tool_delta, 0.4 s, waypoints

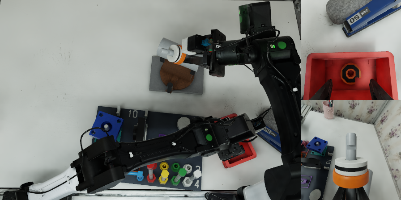R 95 692 368, -83 52 19, 6 -27 96, 14. L 254 923 213, 51 84 19, 35 0 -94, 56. Camera 990, 1 94 34, 100 -1 0

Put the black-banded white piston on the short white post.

R500500500500500500486 L531497445501504499499
